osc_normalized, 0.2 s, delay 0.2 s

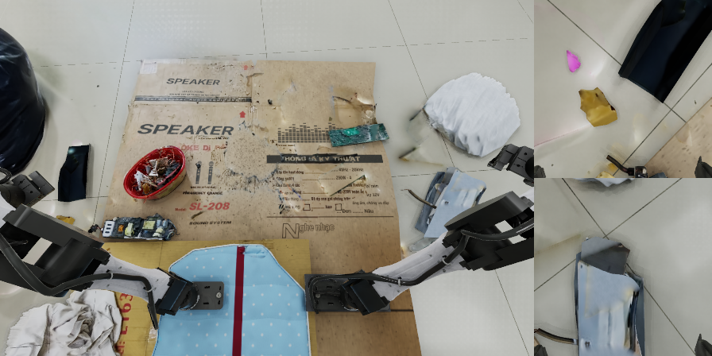R 288 -621 205, 31 -18 -93, -53 -85 -2, 91. L 226 612 176, 29 29 -91, 71 -70 0, 92. Camera -1 -2 834, 40 1 -92, 0 -100 -1

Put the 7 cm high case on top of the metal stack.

[-0.001, 0.002, -0.001, 0.000, 0.000, 0.000, -1.00, 0.000, 0.000, 0.000, 0.000, 0.000, 0.000, -0.99]
